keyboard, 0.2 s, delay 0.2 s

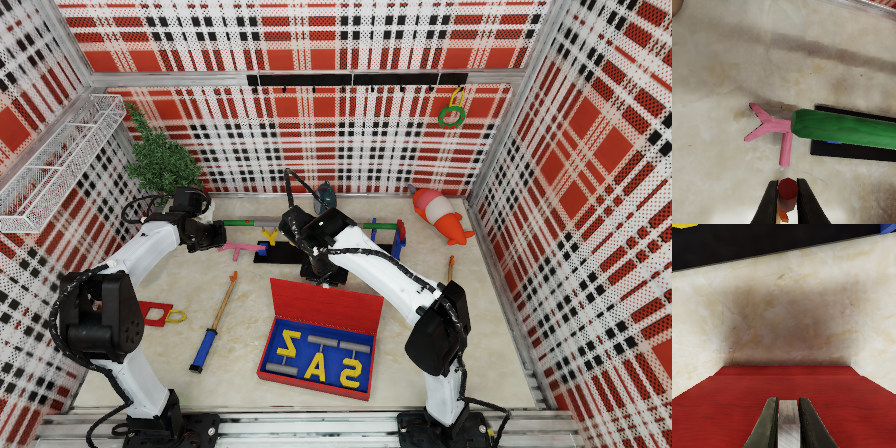R -18 685 412, 3 97 24, 98 1 -19, 14. L -331 750 578, 13 86 50, 98 -19 8, 13. Camera 882, 0 76 65, 100 0 0

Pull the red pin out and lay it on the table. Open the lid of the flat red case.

R> x4 L> a11 f13 s8 k7 q3 x5
